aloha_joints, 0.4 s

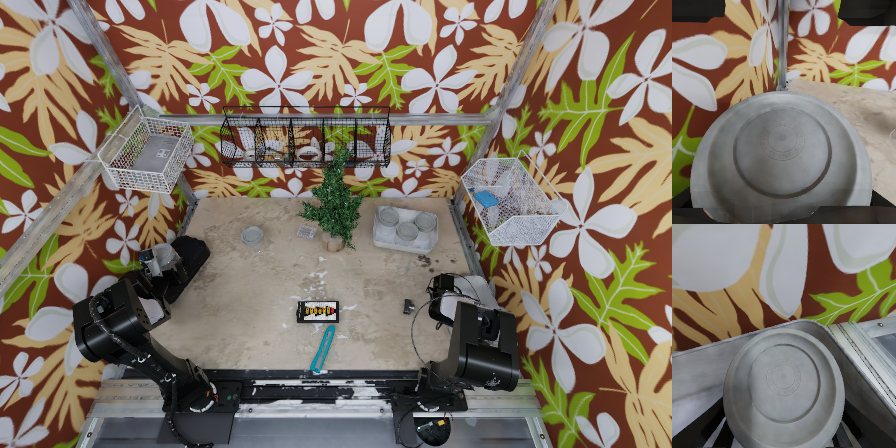R joints -15 84 29 -30 61 86, 152 -495 62, -19 -86 -48, -97 22 -1, 76. L joints 38 100 30 51 23 7, 375 507 95, 92 21 -32, 22 -97 -1, 90. Camera -119 -57 906, 63 0 -78, -1 -100 0
[0.668, 1.752, 0.516, 0.896, 0.406, 0.117, 1.00, -0.265, 1.471, 0.505, -0.519, 1.067, 1.500, 0.84]

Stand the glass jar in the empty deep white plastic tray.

[0.665, 1.772, 0.513, 0.901, 0.405, 0.113, 1.00, -0.261, 1.480, 0.482, -0.514, 1.067, 1.506, 0.66]
